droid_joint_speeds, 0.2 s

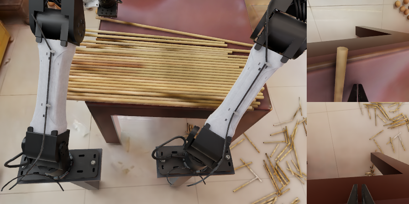R joints -37 133 98 -49 15 57, 340 -493 -9, -8 -26 -96, -99 10 6, 8. L joints -12 147 126 -48 -3 -97, 569 69 18, 37 -3 -93, 93 -7 37, 4. Camera -124 -36 608, 46 -6 -89, -5 -100 4

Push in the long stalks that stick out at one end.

[0.06, 0.01, 0.00, -0.04, 0.04, 0.05, 0.92, 0.00, 0.01, 0.01, -0.01, 0.00, 0.00, 0.97]
